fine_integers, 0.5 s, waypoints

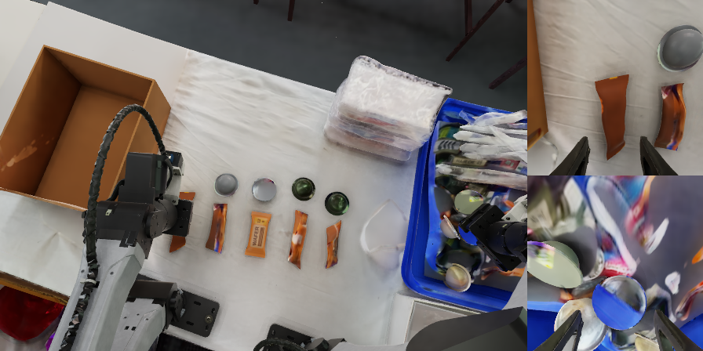R 330 -386 67, 13 -4 -99, -51 -86 -3, 66. L 176 199 73, 19 3 -98, 18 -98 0, 47. Camera 150 3 775, 21 7 -97, 33 -95 0
32973,-38606,6690,30163,-8237,2198,6618,17603,19915,7293,-30985,-2756,-2954,4711

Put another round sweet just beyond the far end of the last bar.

33212,-39053,4292,29856,-8270,2386,6691,17602,19914,7292,-30986,-2756,-2954,4740
